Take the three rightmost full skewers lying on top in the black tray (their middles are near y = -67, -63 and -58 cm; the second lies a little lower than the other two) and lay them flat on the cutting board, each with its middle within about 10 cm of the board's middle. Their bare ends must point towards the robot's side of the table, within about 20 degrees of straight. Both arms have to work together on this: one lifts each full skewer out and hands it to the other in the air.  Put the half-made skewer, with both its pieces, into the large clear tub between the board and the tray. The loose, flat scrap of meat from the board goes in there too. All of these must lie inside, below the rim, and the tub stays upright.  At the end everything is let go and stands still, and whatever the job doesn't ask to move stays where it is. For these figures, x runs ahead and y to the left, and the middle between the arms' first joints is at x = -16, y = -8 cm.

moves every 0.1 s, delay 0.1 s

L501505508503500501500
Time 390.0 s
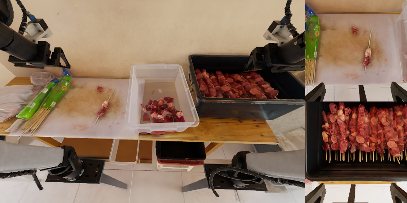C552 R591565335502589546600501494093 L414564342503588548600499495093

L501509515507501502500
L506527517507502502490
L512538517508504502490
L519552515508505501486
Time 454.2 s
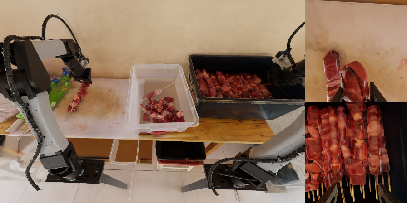C552 R637599355509589545599497485059 L403622385496598519600504501034

R501501509504499504500 L504504498500500497490
R500502509503499504500 L504503498500500497490
R500502508503499503500 L503503498
R499502505 L502502498
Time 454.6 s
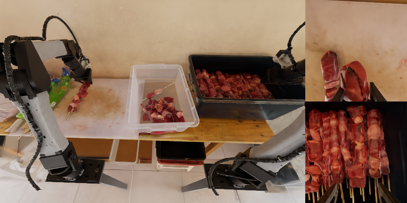C552 R638599357507588547599499486059 L404623384498598519600502501034

R499501502
hold
hold
hold
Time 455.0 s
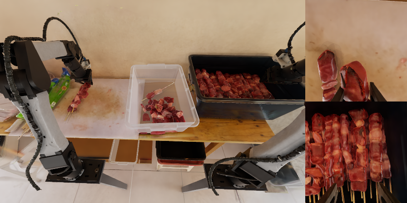C552 R638599358506587548599500487059 L404624384499598519600501501034

R500502499
R500502499
R500502499
R500502499
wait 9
R501508494497500499500 L500502503502500500490
R502515489494500498500 L499506505
R502529480491500499500 L500512505
R502537474489500500500 L500515505
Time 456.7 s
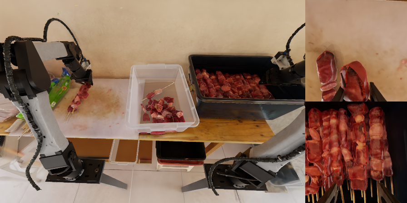C552 R637602356506589545599500486059 L404625384499598519600501501034

R502538477490500500500 L501521503
R503532484493499499500 L501524503
R502526494497499498500 L502526502
R502523499 L502527502
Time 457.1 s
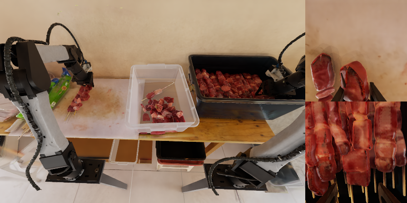C552 R637616348505594535599501484059 L404630384499598521600501501034

R501521501499498499500 L502526500499500500490
R500520502499498500500 L502524500
R500513502 L502517501
R498507501 L502513502
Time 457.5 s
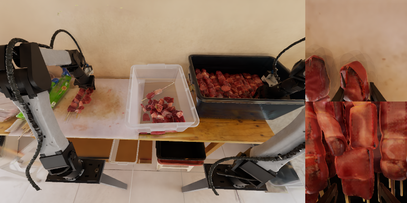C552 R637622348505594533599501484059 L404634383499598520600501501034

R497503500 L502510502
R497503500 L502510501
R496503500 L502510500
R496503500 L502510500
